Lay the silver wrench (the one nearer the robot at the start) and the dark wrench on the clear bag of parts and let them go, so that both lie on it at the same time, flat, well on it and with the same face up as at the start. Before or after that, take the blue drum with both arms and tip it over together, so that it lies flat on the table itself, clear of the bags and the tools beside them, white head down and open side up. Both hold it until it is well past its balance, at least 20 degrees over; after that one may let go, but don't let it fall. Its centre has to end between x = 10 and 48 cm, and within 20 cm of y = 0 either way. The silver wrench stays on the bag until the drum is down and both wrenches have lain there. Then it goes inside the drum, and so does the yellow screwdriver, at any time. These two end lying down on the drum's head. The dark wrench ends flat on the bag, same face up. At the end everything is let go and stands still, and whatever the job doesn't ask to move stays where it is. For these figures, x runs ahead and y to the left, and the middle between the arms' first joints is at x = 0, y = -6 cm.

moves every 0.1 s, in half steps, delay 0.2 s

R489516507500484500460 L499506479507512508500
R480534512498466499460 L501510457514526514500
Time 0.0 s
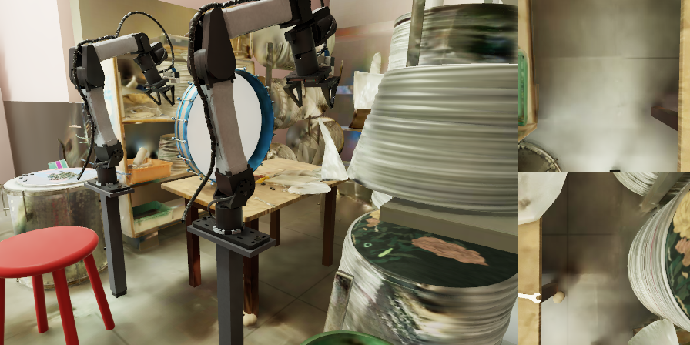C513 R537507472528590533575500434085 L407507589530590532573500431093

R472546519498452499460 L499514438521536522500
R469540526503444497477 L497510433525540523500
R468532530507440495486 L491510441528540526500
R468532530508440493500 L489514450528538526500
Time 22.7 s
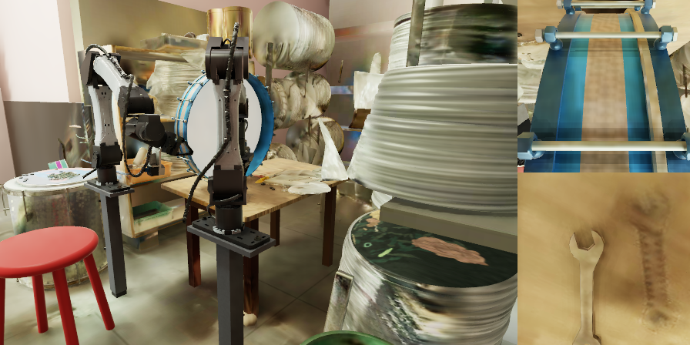C513 R481568502500600510597502475034 L441541516563545564432491573071

R485502480495498506500
R485502480495498506500
R485502480495498506500
R488502480495498506500
R488500480496498505500
R488500480496496505500
R488500480496496505500
R485500480495496506500
R485500480495496506500
R486500479495496506500
R488500480496496505500
R488500480496496505500
R488502480496496505500
R487500481495496506500
R486500479495496506500
R486500479495496506500
R488500480496496505500
R488500480496496505500
R488500480496496505500
R486500479495496506500
R486500479495496506500
R488498483496498505500
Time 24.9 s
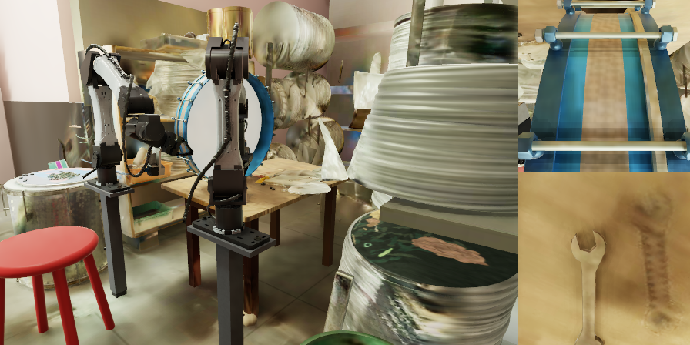C513 R480569501500600510597503475034 L441541516563545564432491573071

R488498483496498505500
R488498483496498505500
R486518491
R484536497496502505500
R482548503496502505500
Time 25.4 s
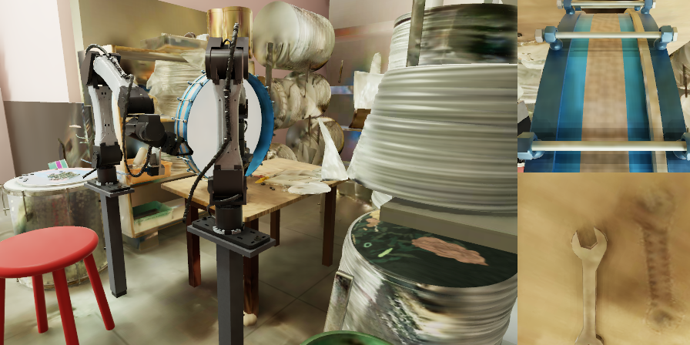C513 R480570502500600509597503475034 L441541516563545564432491573071

R482546506497504503500
R485528506
R487520503
R490518497
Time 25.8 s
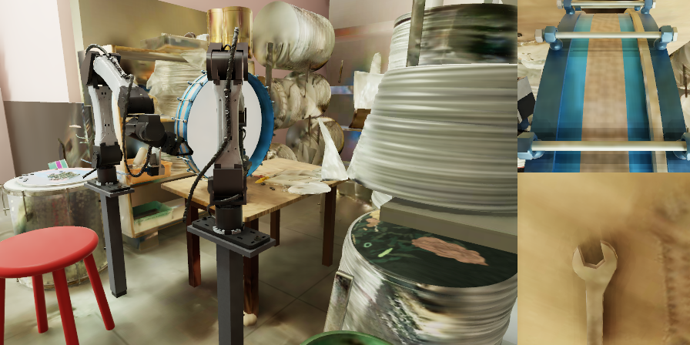C513 R479576503499600507596503474034 L441541516563545564432491573071

R491522492
R490522490496500505500
R490520490496498505500
R490518490
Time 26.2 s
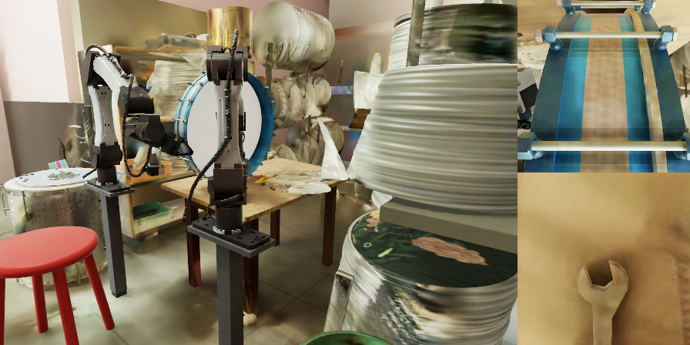C513 R478579503499600508596503473034 L441541516563545564432491573071

R492518488
R492512488
R492506488
R492506488
